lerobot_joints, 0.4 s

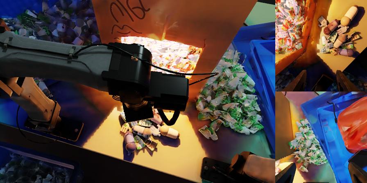R joints -12 77 99 -84 -7 -11, 278 -352 323, 48 1 -88, 1 -100 -1, 92. L joints -81 94 90 -85 -15 -17, 88 29 198, 24 3 -97, -87 -44 -23, 52. Camera -113 -30 717, 41 12 -90, 27 -96 0
{"right_j1.pos": -12.3, "right_j2.pos": 77.2, "right_j3.pos": 99.0, "right_j4.pos": -83.6, "right_j5.pos": -6.6, "right_j6.pos": -11.1, "right_grip.pos": 100, "left_j1.pos": -80.8, "left_j2.pos": 94.5, "left_j3.pos": 89.9, "left_j4.pos": -84.9, "left_j5.pos": -14.5, "left_j6.pos": -17.0, "left_grip.pos": 57}

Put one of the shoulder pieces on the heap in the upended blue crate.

{"right_j1.pos": -12.3, "right_j2.pos": 77.2, "right_j3.pos": 99.0, "right_j4.pos": -83.6, "right_j5.pos": -6.6, "right_j6.pos": -11.1, "right_grip.pos": 100, "left_j1.pos": -79.0, "left_j2.pos": 108.4, "left_j3.pos": 103.1, "left_j4.pos": -84.0, "left_j5.pos": -5.9, "left_j6.pos": -3.7, "left_grip.pos": 56}
